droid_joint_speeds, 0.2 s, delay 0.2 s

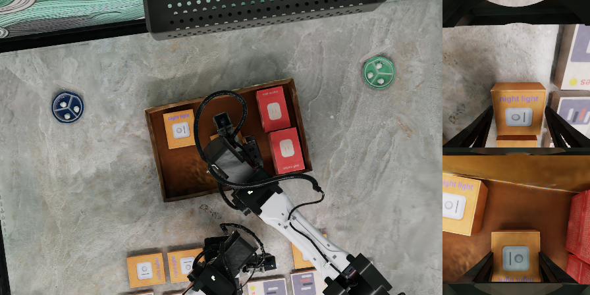R joints 38 135 109 -40 11 22, 456 7 31, 44 10 -89, 23 -97 0, 64. L joints -48 102 62 -44 6 41, 202 49 23, -2 -15 -99, -100 0 2, 82. Camera 406 35 1273, 4 -1 -100, -14 -99 0

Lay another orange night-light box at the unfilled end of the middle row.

[-0.01, -0.23, -0.04, 0.00, 0.00, -0.01, 0.46, -0.02, -0.02, 0.03, -0.03, 0.00, -0.01, 0.09]
